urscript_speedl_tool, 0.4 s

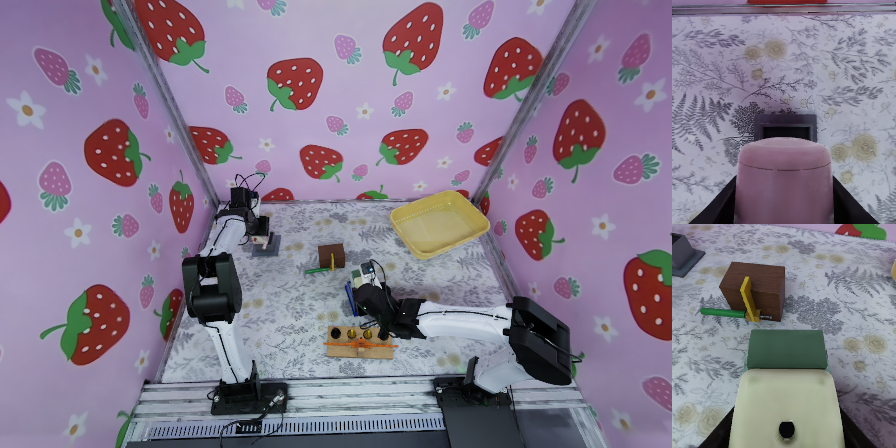R 89 788 397, -24 60 77, 96 1 29, 55. L -277 779 627, 1 85 53, 100 0 -1, 55. Camera 911, 0 77 64, 100 0 0

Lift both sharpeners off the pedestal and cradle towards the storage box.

speedl(in_tool([0.056, 0.107, -0.105, 0.11, -0.55, -0.52]), a=5) # right
rq_move(127) # right
speedl(in_tool([-0.065, 0.116, -0.194, -0.07, -0.06, 0.11]), a=5) # left
rq_move(130) # left
